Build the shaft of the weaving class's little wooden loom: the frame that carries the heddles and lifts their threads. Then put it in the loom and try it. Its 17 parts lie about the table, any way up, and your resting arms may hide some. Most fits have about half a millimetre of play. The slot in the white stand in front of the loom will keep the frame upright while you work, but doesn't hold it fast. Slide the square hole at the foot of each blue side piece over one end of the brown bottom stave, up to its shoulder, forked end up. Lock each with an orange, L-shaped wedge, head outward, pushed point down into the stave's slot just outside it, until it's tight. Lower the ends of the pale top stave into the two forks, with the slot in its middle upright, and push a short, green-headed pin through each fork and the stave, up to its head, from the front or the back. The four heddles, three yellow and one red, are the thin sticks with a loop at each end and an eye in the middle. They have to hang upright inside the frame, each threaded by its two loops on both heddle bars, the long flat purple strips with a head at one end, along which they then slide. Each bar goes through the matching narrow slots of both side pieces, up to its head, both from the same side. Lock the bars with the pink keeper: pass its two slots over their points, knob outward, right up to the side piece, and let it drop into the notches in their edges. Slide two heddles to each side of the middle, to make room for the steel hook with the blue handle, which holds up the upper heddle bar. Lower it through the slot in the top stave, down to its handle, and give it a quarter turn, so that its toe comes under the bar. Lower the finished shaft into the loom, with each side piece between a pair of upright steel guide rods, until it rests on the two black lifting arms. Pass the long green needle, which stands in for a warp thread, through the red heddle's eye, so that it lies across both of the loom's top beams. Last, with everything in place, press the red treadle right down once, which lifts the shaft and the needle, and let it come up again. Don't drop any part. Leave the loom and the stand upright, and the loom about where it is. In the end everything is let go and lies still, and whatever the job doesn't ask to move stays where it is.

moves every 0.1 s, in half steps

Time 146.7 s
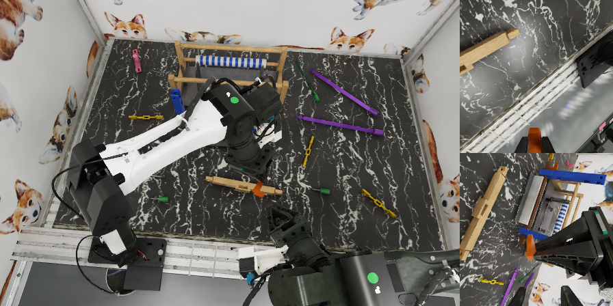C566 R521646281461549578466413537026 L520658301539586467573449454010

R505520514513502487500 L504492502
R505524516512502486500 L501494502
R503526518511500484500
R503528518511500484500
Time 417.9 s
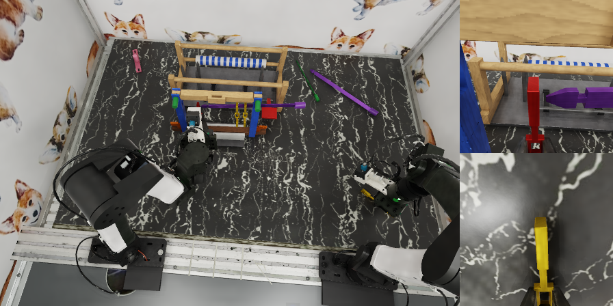C566 R610701296501600500572499570012 L480670354503510599600496497012

hold
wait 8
L504500499
L507500499
L513500500
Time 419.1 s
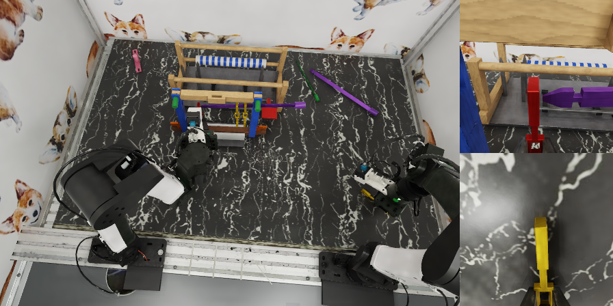C566 R610701296501600500572499570012 L481670354503509599600496497012

L514500502
L518500504
L518502504
L512504503
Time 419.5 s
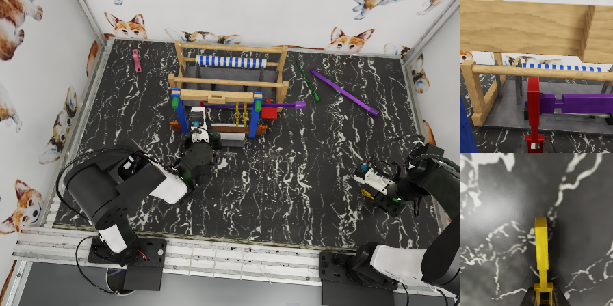C566 R610701296501600500572499570012 L484669354504508600600494497012

L511508501
L511510501
L510510503
L505508504
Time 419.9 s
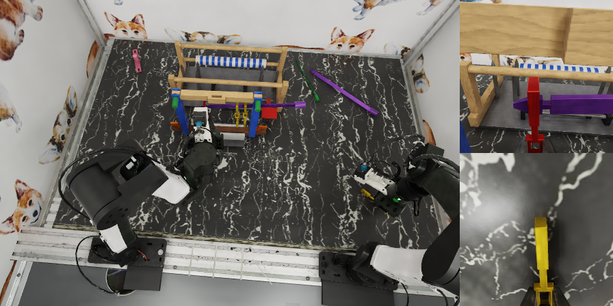C566 R610701296501600500572499570012 L485668354504508600600494497012

L501510502
L501510502
L501510502
L501510502
L501510502
L501508502
L501504502
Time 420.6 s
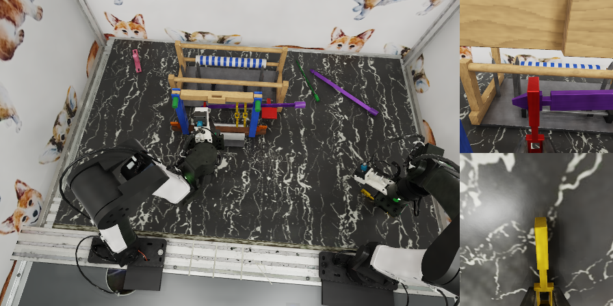C566 R610701296501600500572499570012 L485670354503509600600496497012

hold
hold
hold
hold
